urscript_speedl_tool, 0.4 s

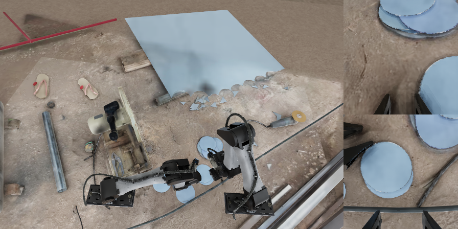R 274 1112 281, -10 97 20, 89 0 45, 51. L 157 1210 338, 38 62 69, 85 5 -52, 31. Camera 1224, 1 85 52, 100 -2 0

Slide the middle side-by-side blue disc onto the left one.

speedl(in_tool([0.000, 0.000, 0.000, 0.00, 0.00, 0.00]), a=5) # right
rq_move(118) # right
speedl(in_tool([0.003, 0.002, 0.000, -0.01, 0.01, 0.00]), a=5) # left
rq_move(167) # left
